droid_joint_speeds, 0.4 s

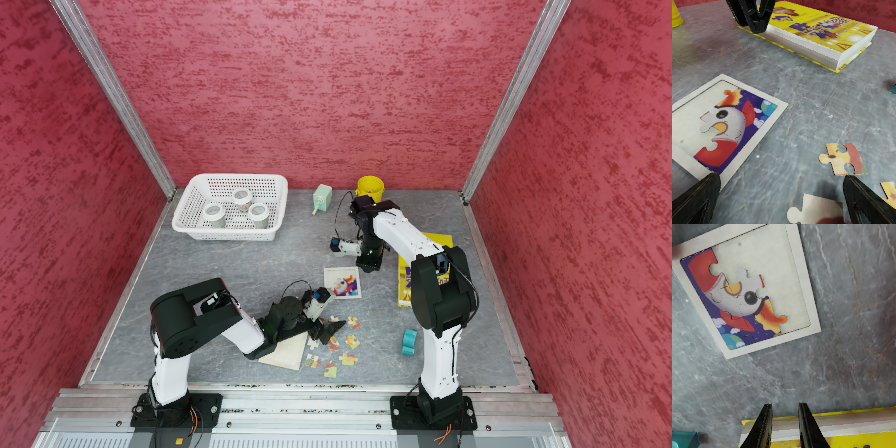R joints 21 114 93 -67 0 -55, 360 -164 81, 3 1 -100, 97 -23 3, 19. L joints -55 115 32 59 3 -2, 249 -63 19, 49 -77 -41, -83 -55 5, 93. Camera -118 -66 866, 63 0 -78, 1 -100 1

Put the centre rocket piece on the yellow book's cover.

[0.28, 0.23, 0.24, 0.01, 0.00, -0.09, 0.82, -0.01, 0.00, 0.00, 0.00, 0.00, 0.00, 0.00]
